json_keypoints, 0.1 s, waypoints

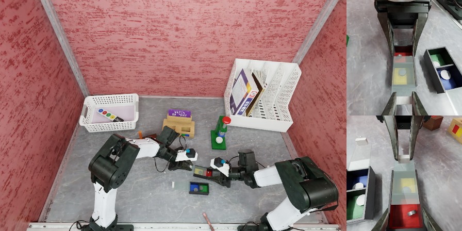R 246 -119 22, 21 84 -50, 97 -24 1, 44. L 268 -23 47, -20 -80 -56, -97 24 0, 21. Camera -128 71 884, 64 -2 -77, 0 -100 2
{"right": {"points": [220.3, -219.5, 81.9, 215.2, -111.1, 21.5, 276.9, -126.5, 22.1]}, "left": {"points": [292.0, 72.9, 114.4, 248.0, -18.2, 46.5, 288.2, -28.3, 46.7]}}

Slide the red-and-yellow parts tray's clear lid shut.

{"right": {"points": [220.6, -220.0, 82.1, 236.1, -116.9, 21.9, 255.5, -121.6, 22.1]}, "left": {"points": [288.8, 60.8, 116.3, 254.9, -31.4, 46.6, 274.3, -36.3, 46.6]}}
